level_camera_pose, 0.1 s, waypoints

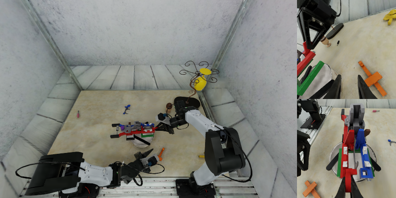R 52 640 326, -87 49 -10, -10 3 99, 8. L 25 684 203, 71 26 66, 52 44 -73, 23. Camera 792, 0 75 66, 100 0 0
R513660332413549490490503599008 L506671301571526566552544427023

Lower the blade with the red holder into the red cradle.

R513661331413549492491502600006 L506671301571525566552544427025
